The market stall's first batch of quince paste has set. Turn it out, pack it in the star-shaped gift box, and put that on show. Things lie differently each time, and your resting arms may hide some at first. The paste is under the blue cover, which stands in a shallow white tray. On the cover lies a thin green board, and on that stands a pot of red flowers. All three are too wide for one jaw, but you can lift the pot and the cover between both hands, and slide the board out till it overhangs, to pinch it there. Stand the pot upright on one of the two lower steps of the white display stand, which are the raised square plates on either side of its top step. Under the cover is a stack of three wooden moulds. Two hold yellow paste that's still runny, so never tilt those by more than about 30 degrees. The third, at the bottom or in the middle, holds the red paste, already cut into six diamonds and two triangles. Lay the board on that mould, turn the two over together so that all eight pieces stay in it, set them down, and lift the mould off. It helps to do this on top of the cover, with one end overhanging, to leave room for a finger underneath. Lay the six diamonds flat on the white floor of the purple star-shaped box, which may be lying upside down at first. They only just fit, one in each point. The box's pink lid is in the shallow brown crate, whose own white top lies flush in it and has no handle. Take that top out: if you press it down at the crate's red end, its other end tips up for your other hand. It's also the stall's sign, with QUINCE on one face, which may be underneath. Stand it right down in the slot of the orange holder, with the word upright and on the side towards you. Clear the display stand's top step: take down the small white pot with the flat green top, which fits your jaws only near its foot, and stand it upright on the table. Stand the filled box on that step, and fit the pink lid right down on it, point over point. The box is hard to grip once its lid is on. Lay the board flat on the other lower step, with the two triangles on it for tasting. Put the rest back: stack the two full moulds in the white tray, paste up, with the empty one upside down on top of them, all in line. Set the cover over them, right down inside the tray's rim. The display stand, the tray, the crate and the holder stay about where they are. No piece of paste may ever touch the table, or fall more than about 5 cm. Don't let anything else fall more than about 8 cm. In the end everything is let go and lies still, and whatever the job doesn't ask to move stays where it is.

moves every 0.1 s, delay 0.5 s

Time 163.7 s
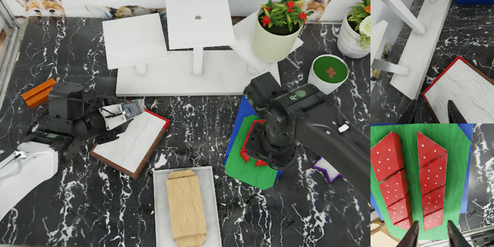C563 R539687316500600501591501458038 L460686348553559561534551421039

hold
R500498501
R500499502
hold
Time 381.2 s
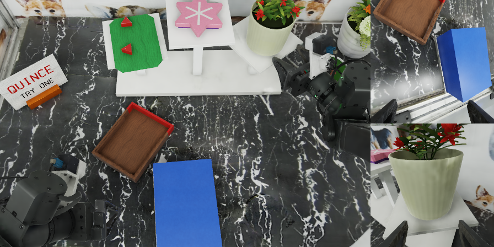C563 R554666376449511585586502552078 L452675286542583537590459489090

R504495480501497498500
R505494480501497498500
R505493481502498499500
R504495483502498499500
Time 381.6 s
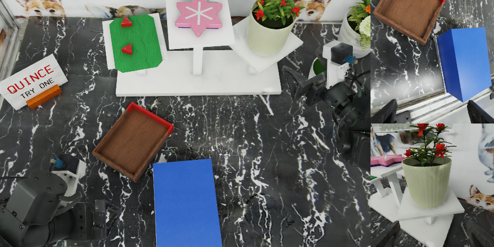C563 R560662368449510586586501551089 L452675286542583537590459489090

R504496483
R504495484
R504494484501498498500
R502495486501498498500
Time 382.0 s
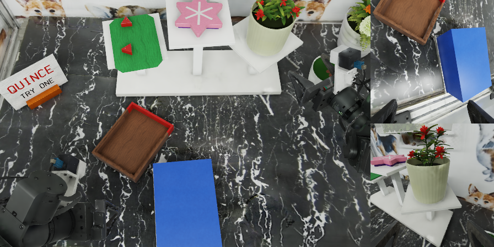C563 R562661364449510585586501552089 L452675286542583537590459489090

R500497488501498498500
R499499490
R499500491
R500499491
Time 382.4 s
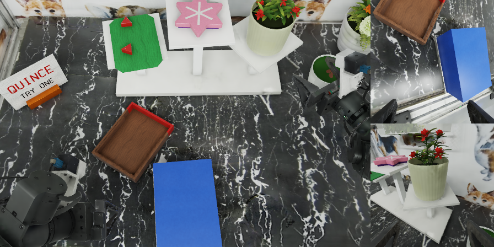C563 R563660361449510585586502551089 L452675286542583537590459489090

R500499492
R499498493
R499498496
R499499498
